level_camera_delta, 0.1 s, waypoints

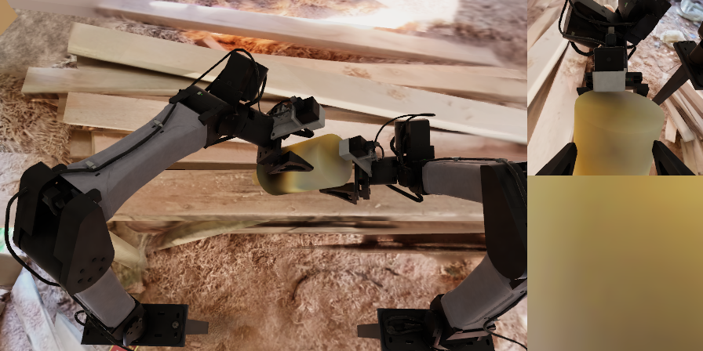R 98 682 311, -96 26 9, 11 4 99, 73. L 52 581 315, 82 57 -10, -10 -3 -99, 72. Camera 763, -5 91 41, 100 5 0

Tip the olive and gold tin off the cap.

R497493501503500501499 L499499502501500500499
